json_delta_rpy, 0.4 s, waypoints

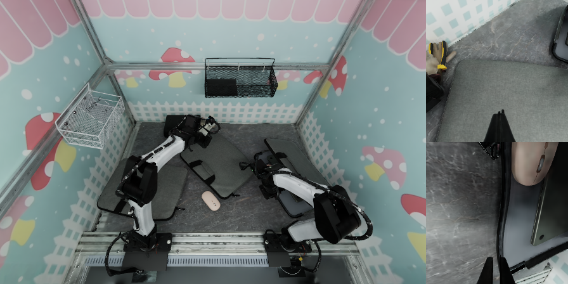R 211 -278 65, 12 -41 -91, 28 -86 42, 4. L 458 44 184, 54 -53 -66, -70 -71 0, 0. Camera -141 42 896, 63 -2 -78, 0 -100 2

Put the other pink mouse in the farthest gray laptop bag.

{"right": {"position": {"x": -6.7, "y": 108.0, "z": 13.0}, "rotation": {"roll": 8.0, "pitch": 3.8, "yaw": 8.0}, "grip": 0.30}, "left": {"position": {"x": -0.1, "y": 0.0, "z": 0.0}}}
